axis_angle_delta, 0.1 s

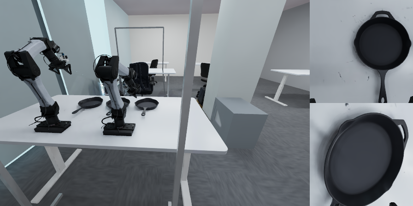R 316 -290 140, 50 -23 -84, 69 -48 54, 50. L 275 279 328, 49 0 -87, 0 -100 0, 94. Camera -650 -505 487, 92 6 -40, 7 -100 0

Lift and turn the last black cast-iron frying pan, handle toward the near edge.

right position: -4.8 3.0 -3.0; rotation: 0.45 0.89 0.09 15.6; gripper: 5.2
left position: 0.0 0.0 0.0; gripper: 9.5
